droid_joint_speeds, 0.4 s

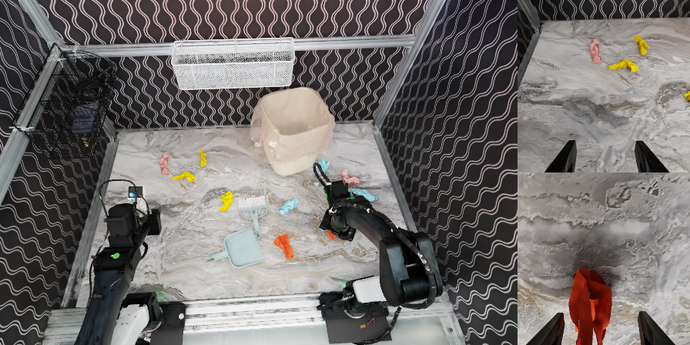R joints 9 81 41 -43 9 38, 233 -295 31, 14 -13 -98, -51 -86 4, 61. L joints 1 43 30 -21 1 0, 278 302 163, 81 0 -58, 0 -100 0, 51. Camera -137 -6 974, 55 -3 -83, -6 -100 0

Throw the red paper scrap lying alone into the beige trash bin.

[-0.01, 0.00, -0.01, 0.00, -0.01, -0.01, 0.44, 0.00, 0.00, 0.00, 0.00, 0.00, 0.00, 0.45]
